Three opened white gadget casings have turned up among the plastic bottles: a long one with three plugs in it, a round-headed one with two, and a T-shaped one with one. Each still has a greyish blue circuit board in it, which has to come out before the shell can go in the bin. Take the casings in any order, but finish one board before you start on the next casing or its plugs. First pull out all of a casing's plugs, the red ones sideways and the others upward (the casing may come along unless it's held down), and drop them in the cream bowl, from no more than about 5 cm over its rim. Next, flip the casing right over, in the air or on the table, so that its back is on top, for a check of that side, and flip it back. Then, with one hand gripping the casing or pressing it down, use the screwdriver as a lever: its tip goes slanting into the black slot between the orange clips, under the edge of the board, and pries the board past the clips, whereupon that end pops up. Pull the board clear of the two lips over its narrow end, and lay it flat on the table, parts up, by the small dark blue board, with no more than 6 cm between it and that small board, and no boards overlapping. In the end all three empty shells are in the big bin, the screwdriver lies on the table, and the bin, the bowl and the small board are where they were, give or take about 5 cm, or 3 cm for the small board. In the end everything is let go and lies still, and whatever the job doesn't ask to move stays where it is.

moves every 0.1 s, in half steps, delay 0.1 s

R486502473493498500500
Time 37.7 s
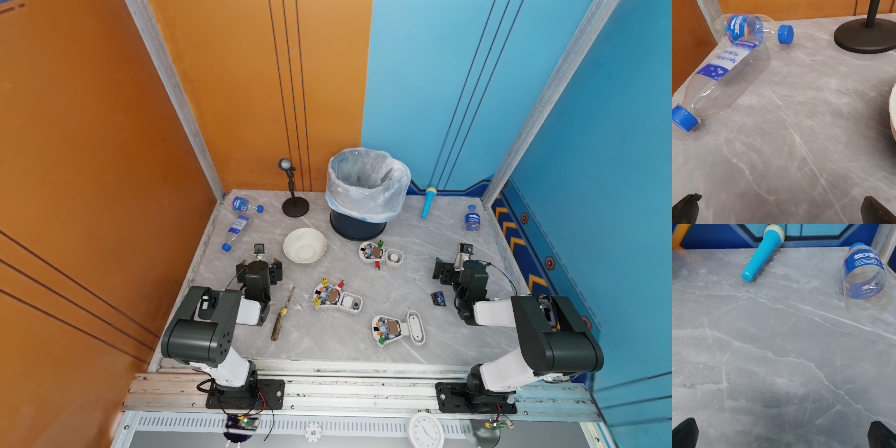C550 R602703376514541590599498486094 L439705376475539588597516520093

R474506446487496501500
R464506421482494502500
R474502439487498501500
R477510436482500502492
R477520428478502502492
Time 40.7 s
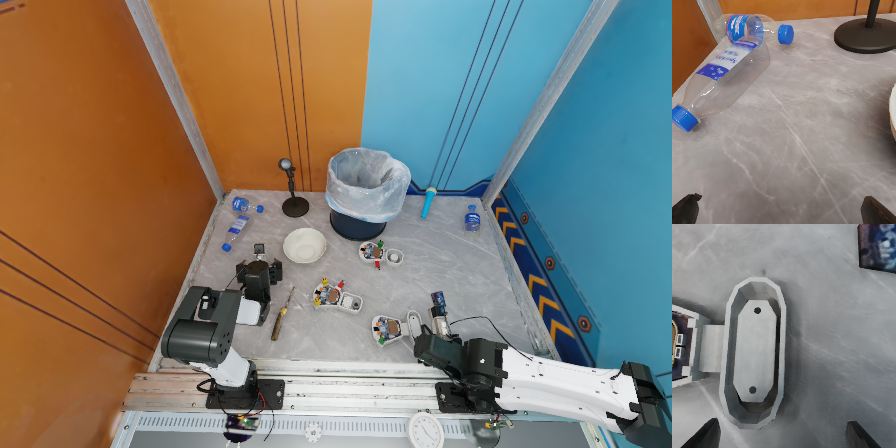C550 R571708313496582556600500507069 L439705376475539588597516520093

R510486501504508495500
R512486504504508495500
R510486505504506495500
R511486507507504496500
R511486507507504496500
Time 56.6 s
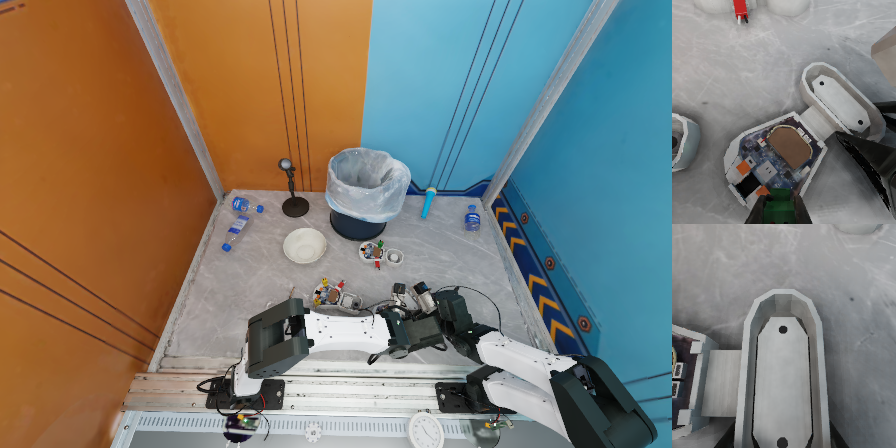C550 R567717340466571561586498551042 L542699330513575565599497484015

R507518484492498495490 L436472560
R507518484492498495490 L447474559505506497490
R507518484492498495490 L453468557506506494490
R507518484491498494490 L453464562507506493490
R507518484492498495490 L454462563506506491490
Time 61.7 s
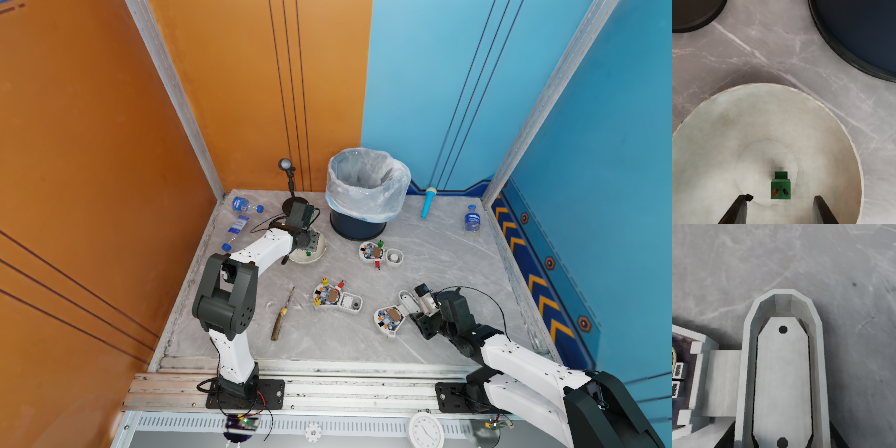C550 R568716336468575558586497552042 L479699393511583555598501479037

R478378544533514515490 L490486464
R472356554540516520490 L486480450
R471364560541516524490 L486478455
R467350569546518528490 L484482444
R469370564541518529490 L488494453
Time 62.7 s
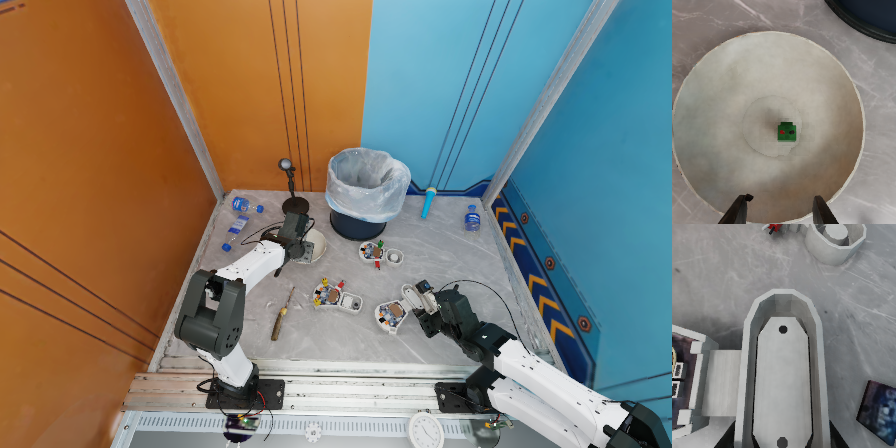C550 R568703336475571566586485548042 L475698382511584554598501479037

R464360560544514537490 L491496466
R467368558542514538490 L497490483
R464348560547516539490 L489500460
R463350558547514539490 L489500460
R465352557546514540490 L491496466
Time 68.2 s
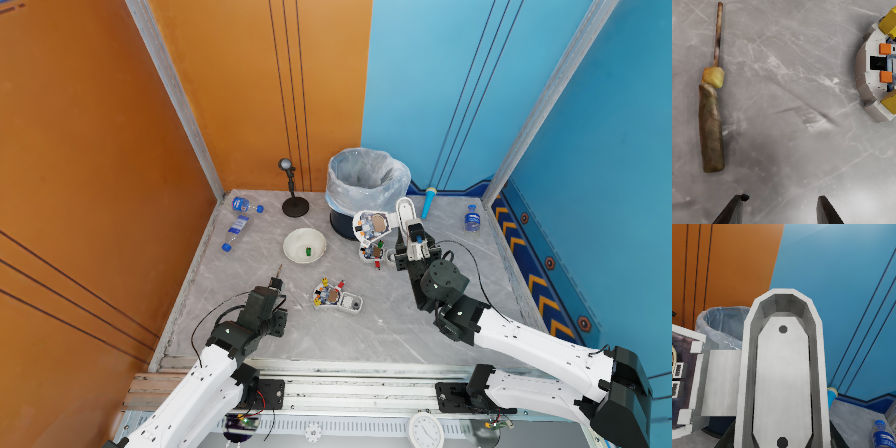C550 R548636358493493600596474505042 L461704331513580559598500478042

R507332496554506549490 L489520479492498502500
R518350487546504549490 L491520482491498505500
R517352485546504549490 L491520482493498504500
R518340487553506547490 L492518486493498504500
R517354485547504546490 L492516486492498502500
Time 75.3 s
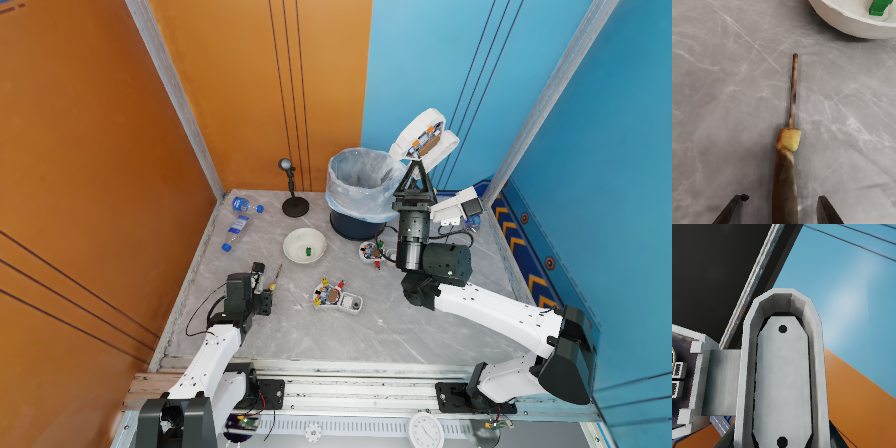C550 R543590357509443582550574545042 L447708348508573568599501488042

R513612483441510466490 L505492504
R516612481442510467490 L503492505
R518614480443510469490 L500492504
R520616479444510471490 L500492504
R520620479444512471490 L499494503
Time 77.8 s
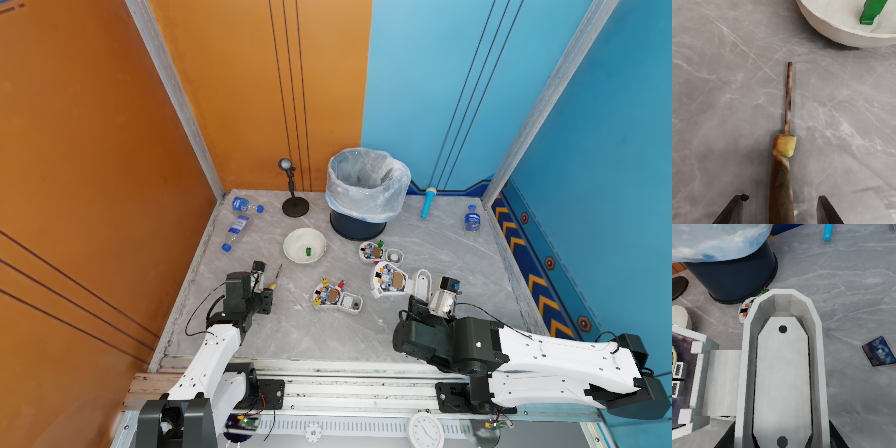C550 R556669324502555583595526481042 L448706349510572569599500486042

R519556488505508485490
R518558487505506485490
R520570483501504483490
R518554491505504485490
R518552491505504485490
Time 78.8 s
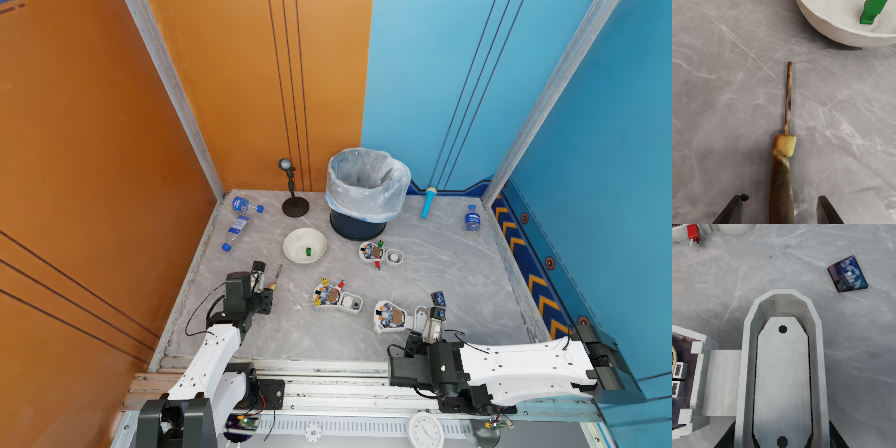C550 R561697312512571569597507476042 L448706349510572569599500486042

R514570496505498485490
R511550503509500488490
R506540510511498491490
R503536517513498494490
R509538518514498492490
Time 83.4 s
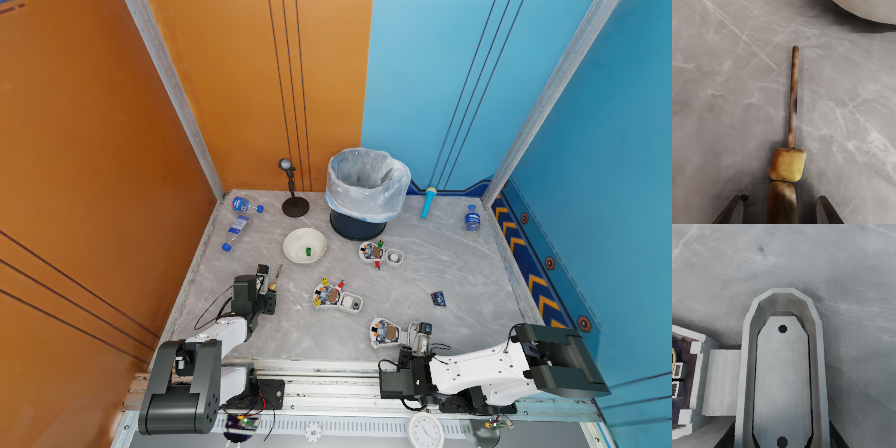C550 R561716309517574565597499476042 L448718353509571569599500487042

R515506498496498490490 L500500500498500501460
R515506498496498490490 L500500500500500500460
R515506498496498490490 L500500500500500500481
R515506498496498490490 L500500500500500500482
R515506498496498490490 L500500500500500500482
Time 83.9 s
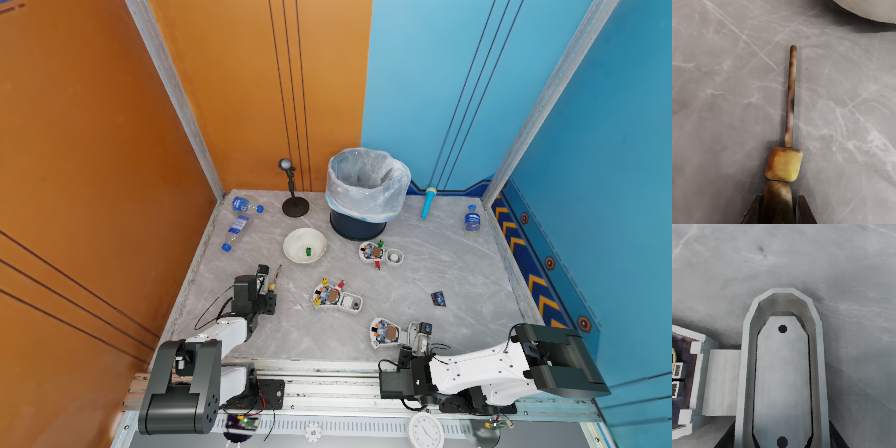C550 R561716309517574565597499476042 L448718353509571569599500487019

R515506498496498490490
R515506498496498490490
R515506498496498490490
R515506498496498490490
R515506498496498490490
R515506498496498490490
R515506498496498490490
R515506498496498490490
R515506498496498490490
R515506498496498490490
R515506498496498490490
R515506498496498490490
R515506498496498490490
R515506498496498490490 L502468499498508504490
R515506498496498490490 L502434499497514507490
R515506498496498490490 L517408494496524512490
R515506498496498490490 L533400489493534516490
R515506498496498490490 L548418471486542520490
R515506498496498490490 L557436456479548523490
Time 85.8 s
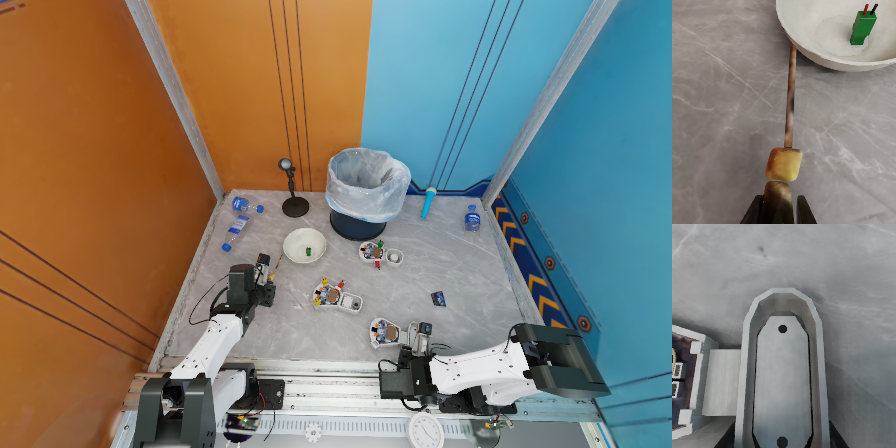C550 R561716309517574565597499476042 L450702355512570571597507477019

R515506498496498490490 L558440450478548525490
R515506498496498490490 L558434453481548526490
R515506498496498490490 L554430455483548527490
R515506498496498490490 L548428456486546527490
R515506498496498490490 L546438456485544528490
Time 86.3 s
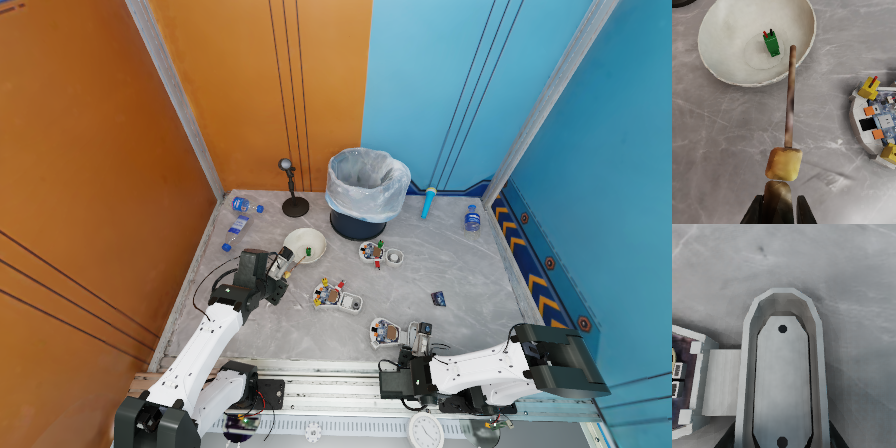C550 R561716309517574565597499476042 L464687350523577560584516448019

R515506498496498490490 L546448456485544528490
R515506498496498490490 L544460457484544531490
R515506498496498490490 L542464458486544530490
R515506498496498490490 L543472459487544529490
R515506498496498490490 L541478460487544529490
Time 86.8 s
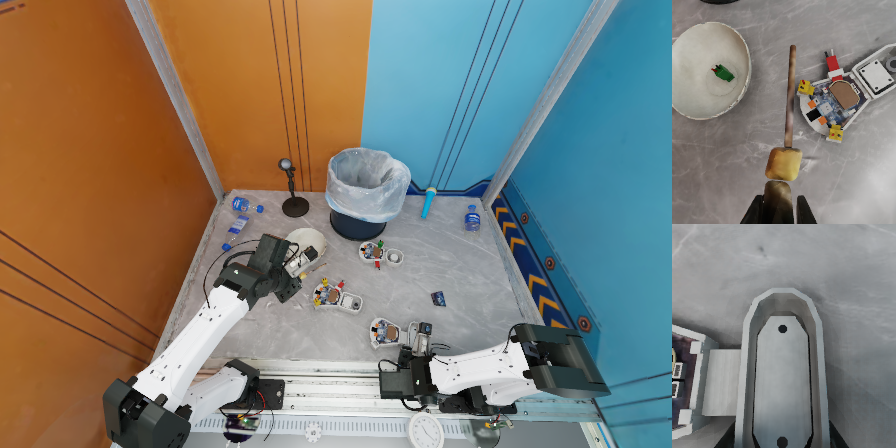C550 R561716309517574565597499476042 L476676344527584548561523424019

R515506498496498490490 L541488460489544528490
R515506498496498490490 L541494463490544530490
R515506498496498490490 L539504464492544529490
R515506498496498490490 L541508468492546529490
R515506498496498490490 L541518468491546527490
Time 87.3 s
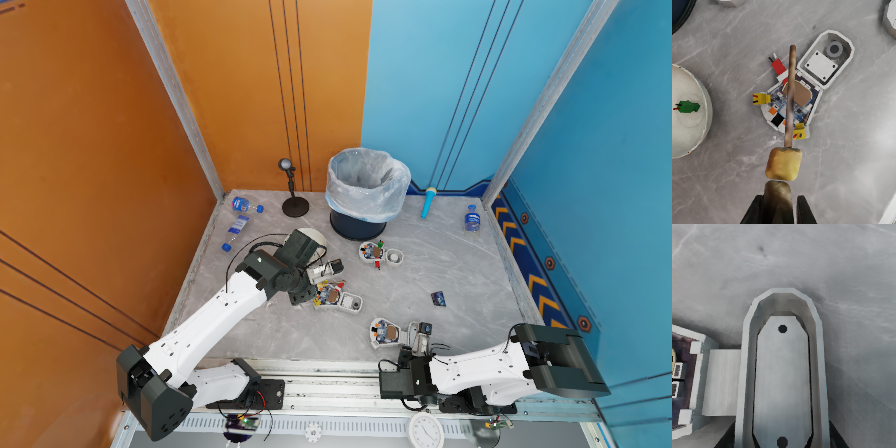C550 R561716309517574565597499476042 L487675338526590535532526409019

R515506498496498490490 L542522469491546527490
R515506498496498490490 L542528469492546526490
R515506498496498490490 L543528471492546526490
R515506498496498490490 L546528472494546525490
R515506498496498490490 L544526473494544525490
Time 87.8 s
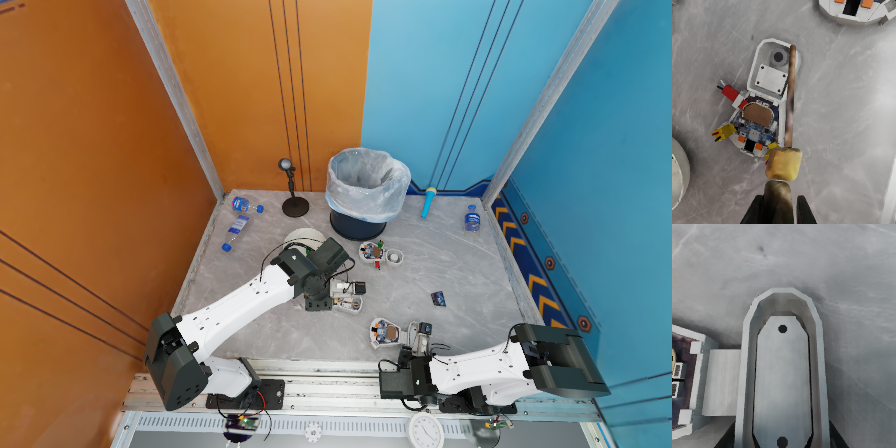C550 R561716309517574565597499476042 L498682333521595522500523403019

R515506498496498490490 L526516482495532519490
R515506498496498490490 L521510485497524518490
R515506498496498490490 L517506485497520518490
R515506498496498490490 L519506486497518518490
R515506498496498490490 L512508485496514517490
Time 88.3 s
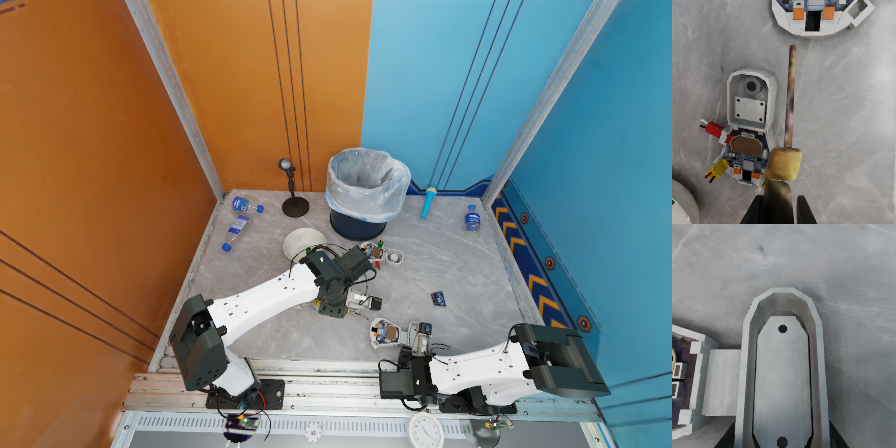C550 R561716309517574565597499476042 L507686330515597517479520404019

R515506498496498490490 L503506489497508518490
R515506498496498490490 L501500490499504517490
R515506498496498490490 L504498491499504517490
R515506498496498490490 L502500492499502517490
R515506498496498490490 L499502491499500517490
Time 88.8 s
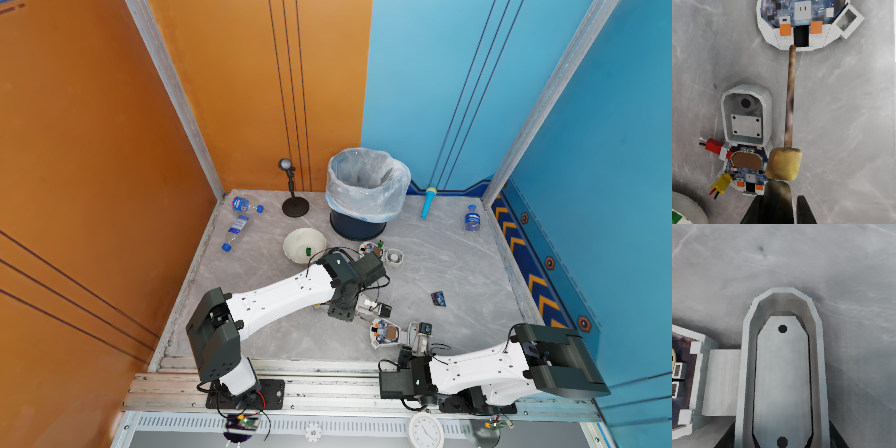C550 R561716309517574565597499476042 L512688329511598517472519406019

R515506498496498490490 L499502491499498517490
R515506498496498490490 L495500491498498515490
R515506498496498490490 L489498493497496511490
R515506498496498490490 L484498493496496509490
R515506498496498490490 L484496493496498509490
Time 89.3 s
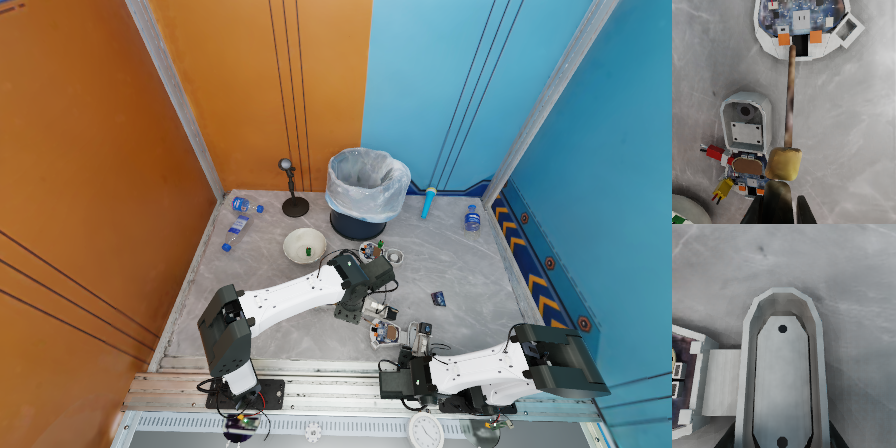C550 R561716309517574565597499476042 L514689328507598518471519406019

R515506498496498490490 L484496493496498509490
R515506498496498490490 L484496493496498509490
R515506498496498490490 L485498495498498508490
R515506498496498490490 L491500496497500507490
R515506498496498490490 L493502497
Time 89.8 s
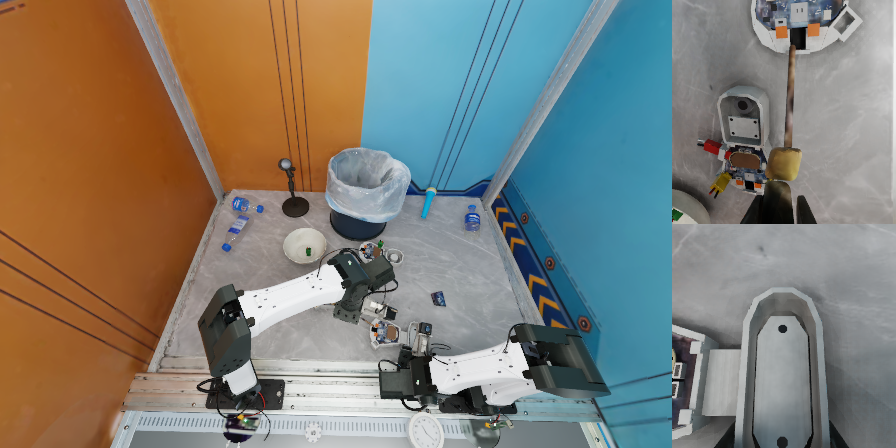C550 R561716309517574565597499476042 L513688328504598517472518406019

R515506498496498490490
R515506498496498490490
R515506498496498490490
R515506498496498490490
R515506498496498490490
R515506498496498490490 L506502501
R515506498496498490490 L510504501
R515506498496498490490 L514508503500502500490
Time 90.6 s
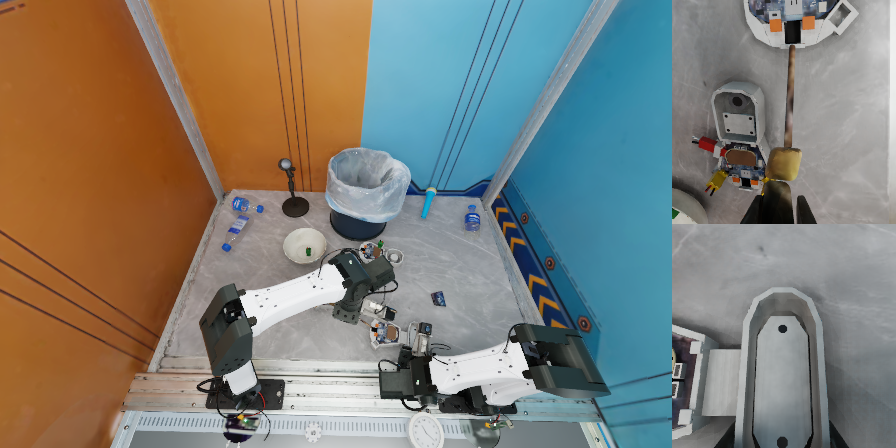C550 R561716309517574565597499476042 L512688328503599516471516406019

R515506498496498490490 L515510502499502503490
R515506498496498490490 L515512502
R515506498496498490490 L513512502499502503490
R515506498496498490490 L508512502
R515506498496498490490 L508510505499500503490
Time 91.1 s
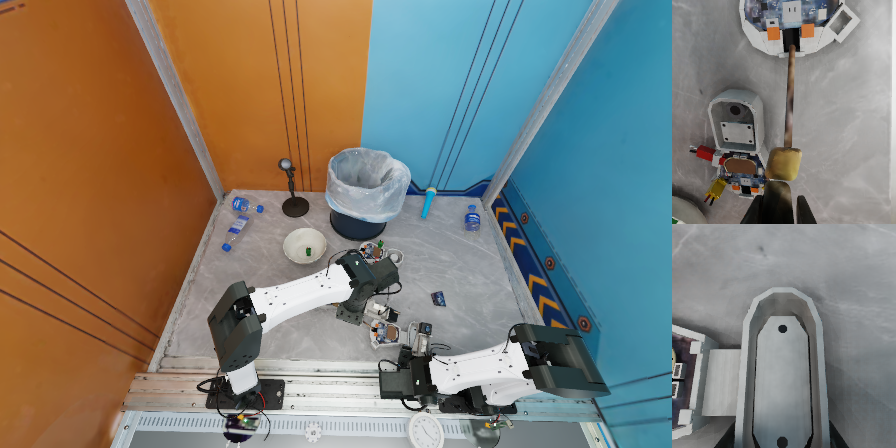C550 R561716309517574565597499476042 L514691328500599515470514406019

R515506498496498490490 L509510504
R515506498496498490490 L512512504499500503490
R515506498496498490490 L511512503
R515506498496498490490 L515512502498502501490
R515506498496498490490 L514510501
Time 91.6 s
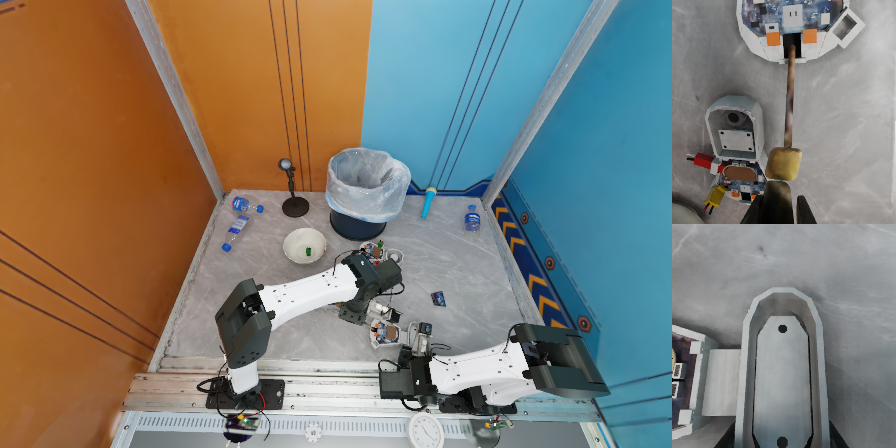C550 R561716309517574565597499476042 L516693328498599514469513406019

R515506498496498490490 L516510499498502501490
R515506498496498490490 L512508500
R515506498496498490490 L509504499
R515506498496498490490 L504502500
R515506498496498490490
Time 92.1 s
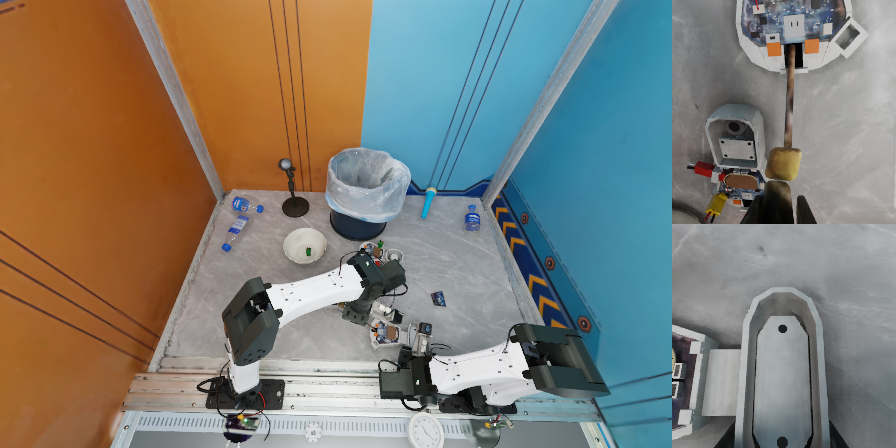C550 R561716309517574565597499476042 L517694328498599513469512406019

R515506498496498490490
R515506498496498490490
R515506498496498490490
R515506498496498490490
R515506498496498490490
R515506498496498490490
R515506498496498490490
R515506498496498490490 L496508500498500489490
R515506498496498490490 L491516501496500479490
R515506498496498490490 L485522498496500470490
R515504498496498490490 L482512502494498464490
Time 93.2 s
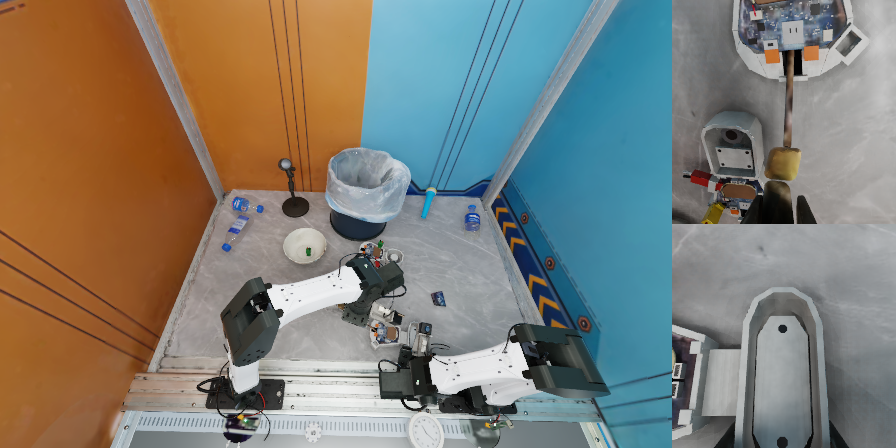C550 R561716309517574565597498476042 L517697328502599513469512406019

R515506498496498490490 L484512501493500462490
R515506498496498490490 L485514502493500462490
R515506498496498490490 L487516501494502464490
R515506498496498490490 L488516500495502465490
R515504498496498490490 L488516500496502467490
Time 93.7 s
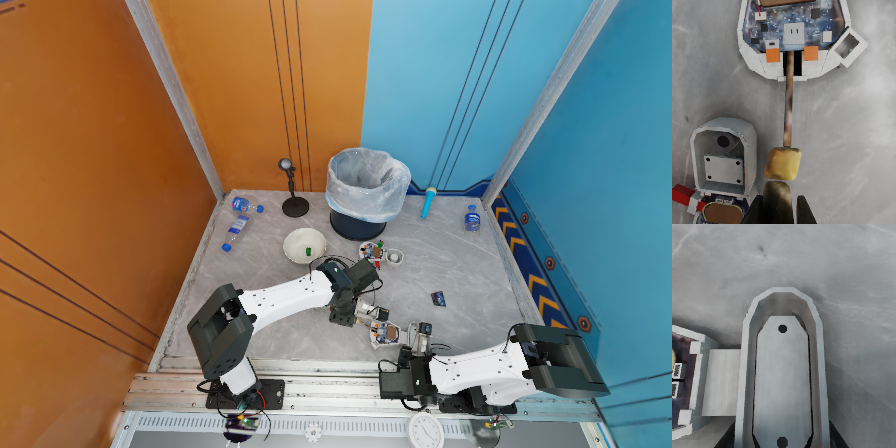C550 R561716309517574565597498476042 L514701328523597508474514404019

R515504498496498490490 L487518498496502467490
R515506498496498490490 L487518498496502467490
R515506498496498490490 L489518497495500468490
R515506498496498490490 L490518499496500470490
R515506498496498490490 L492518498494502471490
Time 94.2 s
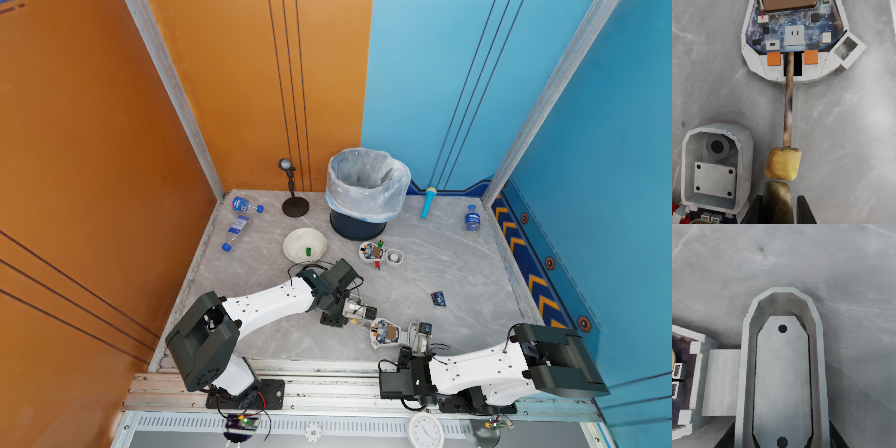C550 R561716309517574565597498476042 L512704328541591506478516404019

R515506498496498490490 L492514498497502476490
R515506498496498490490 L492514498497502476490
R515506498496498490490 L492514498499502475490
R515506498496498490490 L493512497499502479490
R515506498496498490490 L493508497501502486490
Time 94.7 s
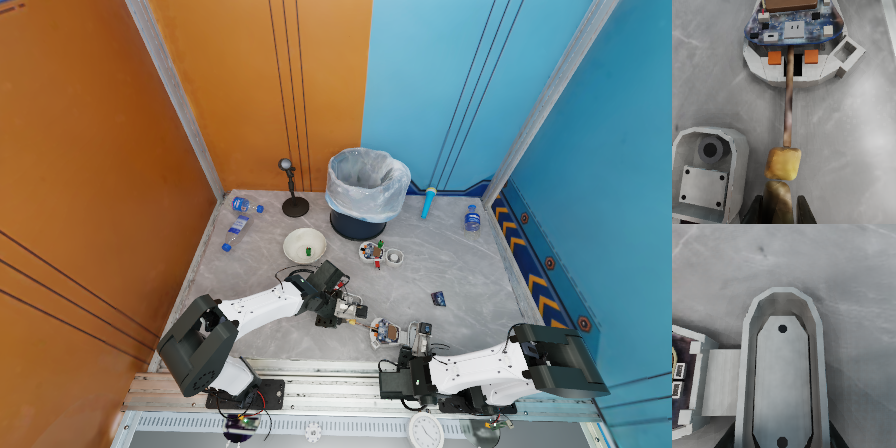C550 R561716309517574565597498476042 L511707329554584503481515403019

R515506498496498490490 L493504497502502492490
R515506498496498490490 L493502497503502493490
R515506498496498490490 L493502497501502494490
R515506498496498490490 L493500497
R515506498496498490490 L493500497
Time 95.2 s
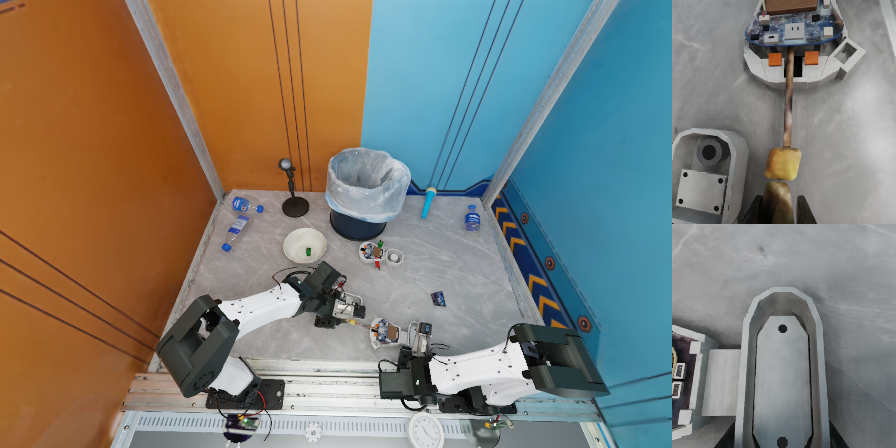C550 R561716309517574565597498476042 L511708329557582503481516403019

R515506498496498490490 L493500497
R515506498496498490490 L495500496
R515506498496498490490
R515506498496498490490
R515506498496498490490
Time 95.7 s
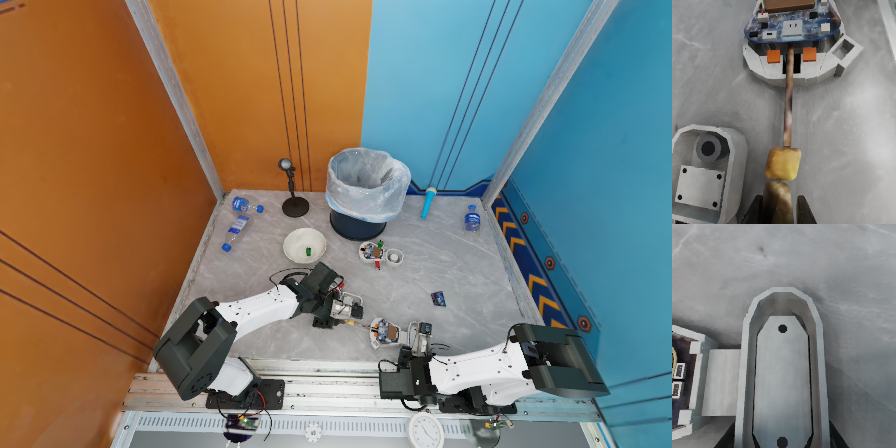C550 R561716309517574565597498476042 L510708329558581503481517403019

R515506498496498490490
R508502498500500496490 L487490501500500500490
R500498500504500500490 L470480504501500502490
R502498499503500498527 L444474508497500495490
R503498501503500498527 L431468510494502487490
R501496502503498498524 L450478503493504488490
R493494507505500504500 L455500483485512488490
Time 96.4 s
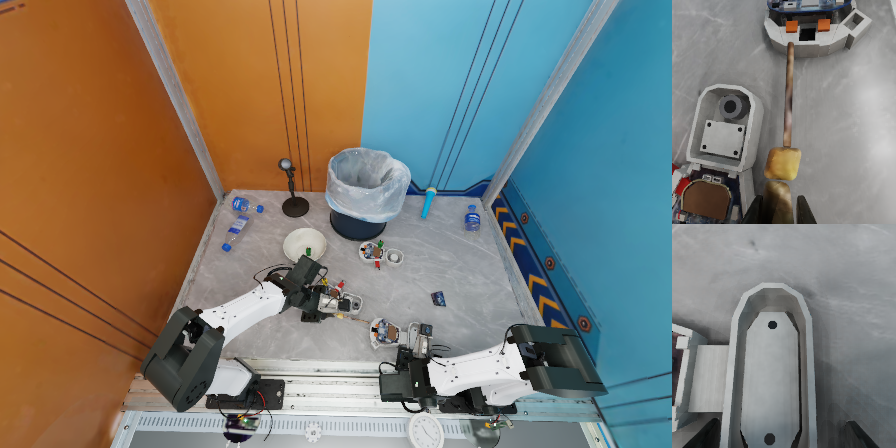C550 R562717308520574565597495476067 L500704333559580506486518403019

R490492506506500506500 L452520471480516486490
R491492508506500506500 L439530469474514485490
R486468508502486503500 L435540467472516485490
R483442510499474503500 L442542463471520483490
R484438512501474502500 L459530464476518484490
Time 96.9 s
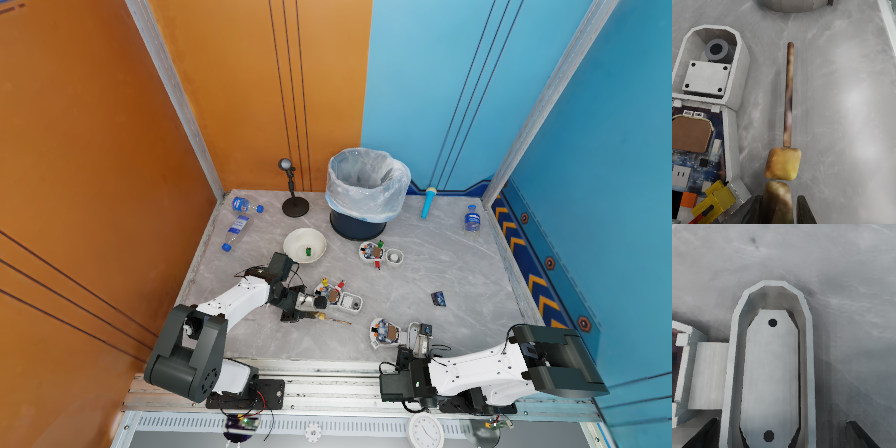C550 R562716307518576563598494479068 L486709332564577497485508402019

R479442523508470502500 L477524467482516485490
R477452531511466498500 L494518471487514487490
R474458535512464500505 L501520476488510488490
R470460535512464504505 L501520478488506491490
R468466536512464504500 L504514483490504492490
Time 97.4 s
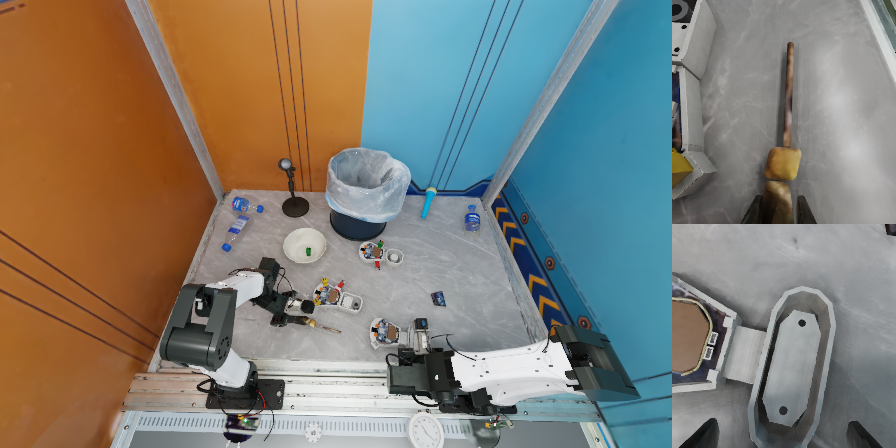C550 R560711306507581558600492500071 L480716329567574487478503402019

R470470535512462504500 L505508490491502494490
R466470537512460504500 L508504490491500494490
R462470537513458506500 L508502490491500494490
R460470538511456507506 L508500490491500494490
R460470538511456507506 L507500489490500495490
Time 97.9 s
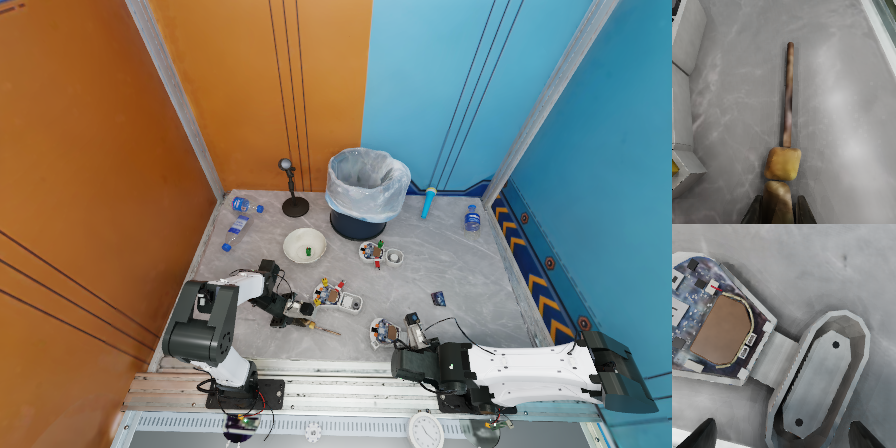C550 R558710308494585553596490526074 L480717329567573487477503403019

R458468538511456507505 L507500489490500495490
R455468537511456507500 L505498490490500495490
R456468539511456507500 L505496492492500495490
R456464539512456509500 L503496493
R454460540512456512500 L502498496
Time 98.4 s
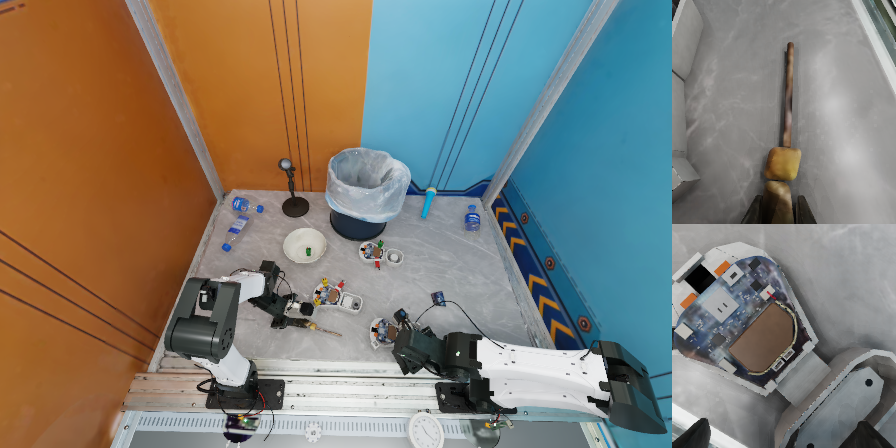C550 R554710311483589543584491553080 L481717328569571484477501403019

R451458542513456513500 L499498498
R447454544513456513506
R444450546516456514506
R443448549516456514505 L500500504
R444450551516456514500 L500500504
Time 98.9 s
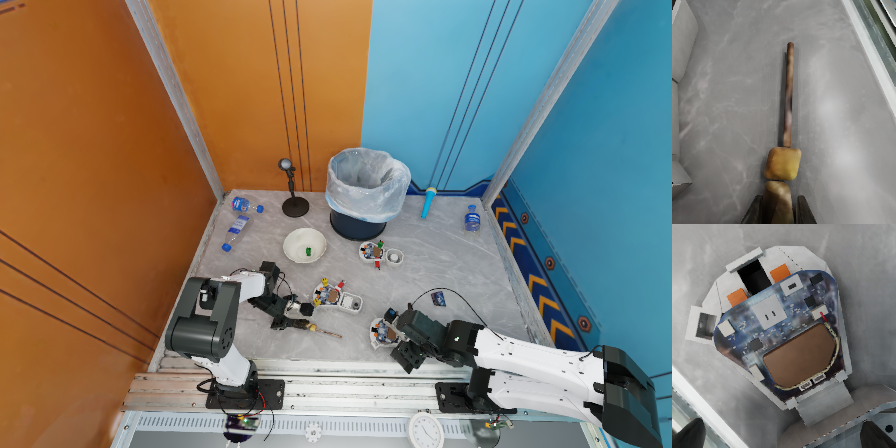C550 R551710312473592528566496575086 L481717327569570483477499403019

R447450551516458514500 L499500506
R447452551515458512500 L500500504
R457454548517470513500 L500500504
R462458545519472512500 L500500504
R468460543518474510500
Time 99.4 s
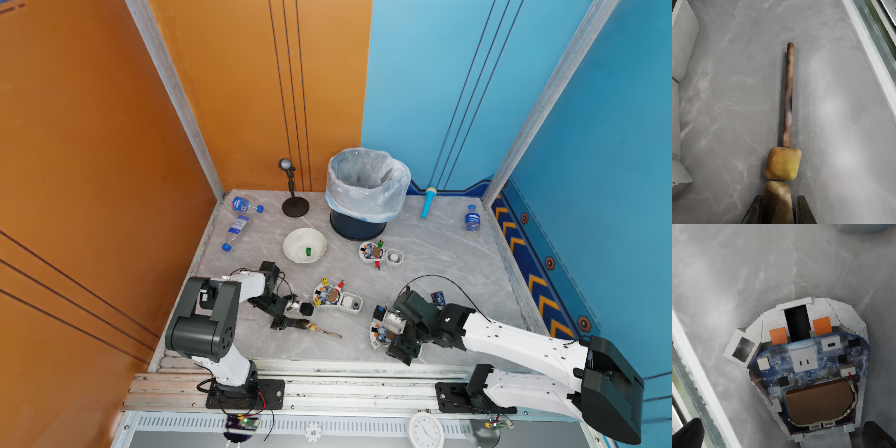C550 R545708314465593514544503590087 L481717327569570483477499403019

R470462547517478508500
R471462548516476507506
R472464546516474507506
R473466545515476505500
R478470541518486506500
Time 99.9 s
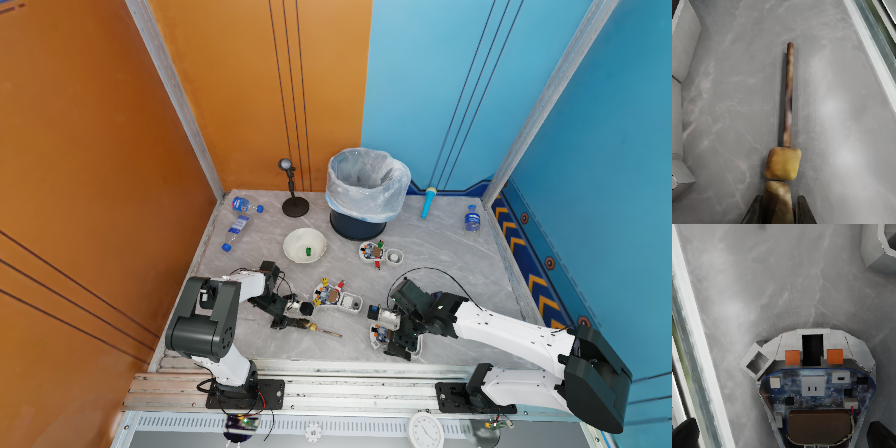C550 R542706316462592504526506596093 L481717327569570483477499403019

R485472537518494506500
R490474537518500506500
R491474539519504505500
R490472541519506505500
R490472541519508505500
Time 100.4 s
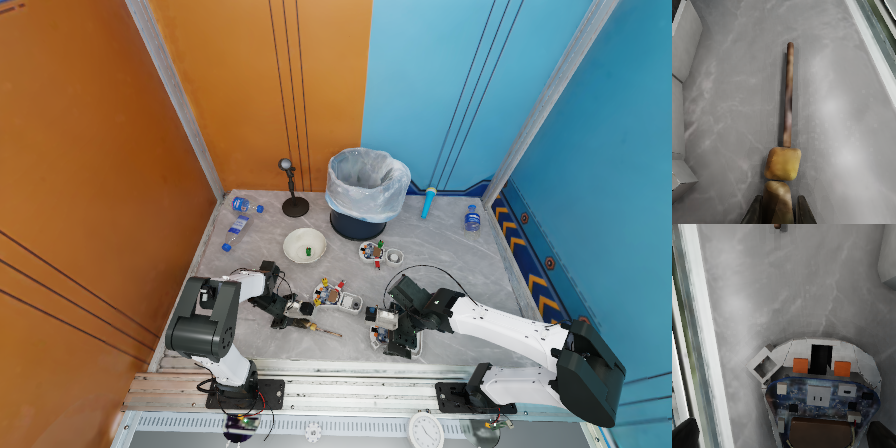C550 R540706316461592501518507598093 L481717328569570483477500403019

R492476540519508505500
R497484533515508502500
R497488523511506503500
R498490515508504502500
R498492508
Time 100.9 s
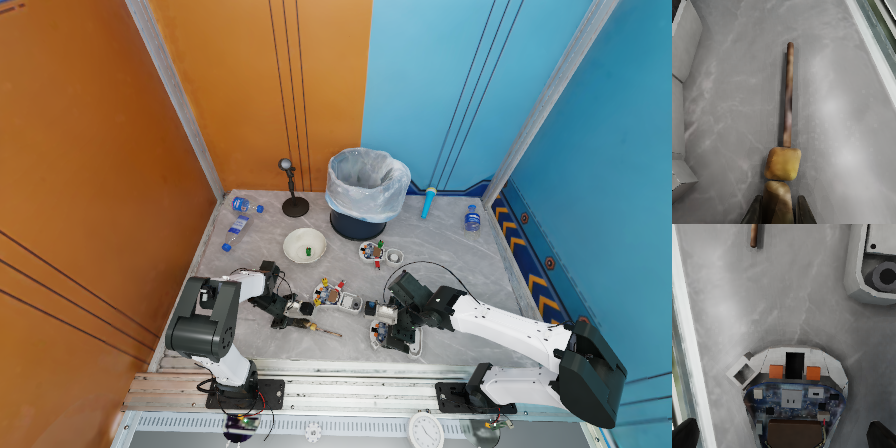C550 R540704320460591508521501598093 L481717328569570483477500403019

R498496504
hold
hold
hold
hold
R496516500 L499500498501500502528
